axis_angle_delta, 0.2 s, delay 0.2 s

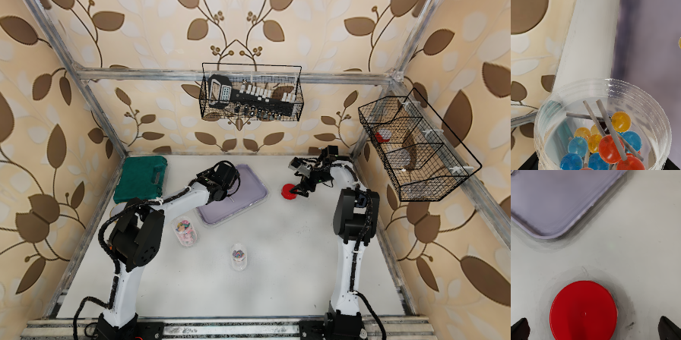R 524 -243 69, 24 68 -70, 94 -34 -1, 92. L 508 119 96, 71 35 -62, -50 -38 -78, 73. Camera -61 -50 850, 64 -3 -77, -1 -100 2

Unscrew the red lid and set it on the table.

right gripper: 9.3
left position: 0.1 0.0 -0.2; rotation: -0.07 0.16 -0.98 0.3; gripper: 5.5
